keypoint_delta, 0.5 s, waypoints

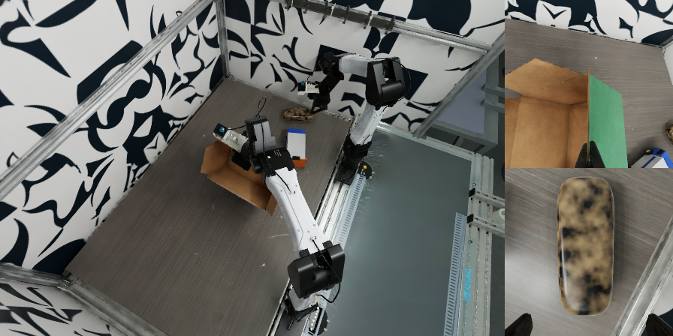R 278 860 836, -33 95 2, 4 -1 100, 90. L -50 652 451, -48 65 59, 50 -34 79, 2. Camera 944, 0 87 50, 100 0 0

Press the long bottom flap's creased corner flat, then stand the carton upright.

R500500500500500495500500504 L528530541462522430465503436
